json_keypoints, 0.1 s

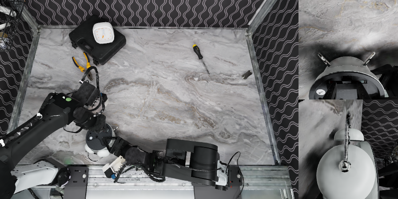R 130 127 47, 44 84 -31, 11 29 95, 53. L 185 158 78, -5 -26 -96, -30 -92 26, 30. Camera 0 -28 852, 37 -1 -93, 0 -100 1
{"right": {"points": [76.9, 26.5, 84.9, 126.2, 116.7, 12.9, 134.0, 138.1, 82.0]}, "left": {"points": [191.4, 188.9, 193.5, 177.4, 134.6, 84.4, 192.8, 180.7, 71.2]}}

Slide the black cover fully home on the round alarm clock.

{"right": {"points": [77.0, 26.5, 84.9, 128.5, 122.5, 31.9, 132.0, 132.3, 63.5]}, "left": {"points": [189.4, 188.3, 187.3, 173.7, 135.5, 77.7, 188.6, 181.3, 64.9]}}
